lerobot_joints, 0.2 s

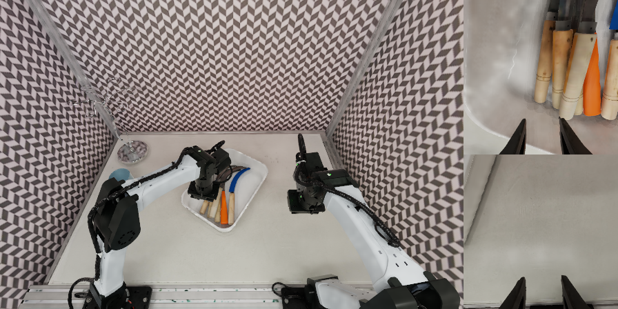R joints 8 73 63 -67 0 9, 247 -270 162, 20 3 -98, 0 -100 -3, 34. L joints -42 121 103 -74 -7 -32, 312 55 100, 5 11 -99, -17 -98 -11, 34. Camera -41 -58 798, 63 1 -78, 0 -100 -1
{"right_j1.pos": 8.1, "right_j2.pos": 73.3, "right_j3.pos": 63.0, "right_j4.pos": -67.2, "right_j5.pos": 0.1, "right_j6.pos": 8.5, "right_grip.pos": 36, "left_j1.pos": -41.8, "left_j2.pos": 120.7, "left_j3.pos": 103.4, "left_j4.pos": -74.2, "left_j5.pos": -6.8, "left_j6.pos": -32.0, "left_grip.pos": 36}

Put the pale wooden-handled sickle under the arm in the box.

{"right_j1.pos": 8.1, "right_j2.pos": 73.3, "right_j3.pos": 63.0, "right_j4.pos": -67.2, "right_j5.pos": 0.1, "right_j6.pos": 8.5, "right_grip.pos": 35, "left_j1.pos": -36.6, "left_j2.pos": 104.0, "left_j3.pos": 90.1, "left_j4.pos": -67.6, "left_j5.pos": -3.2, "left_j6.pos": -25.9, "left_grip.pos": 35}
